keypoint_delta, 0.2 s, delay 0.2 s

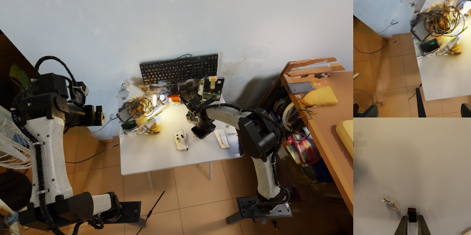R 110 835 445, 0 100 0, 77 0 63, 13. L -330 547 370, 0 88 47, 100 -2 4, 94. Camera 848, -2 83 56, 100 2 0

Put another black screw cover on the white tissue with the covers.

R500500500510500509490500492 L500500500
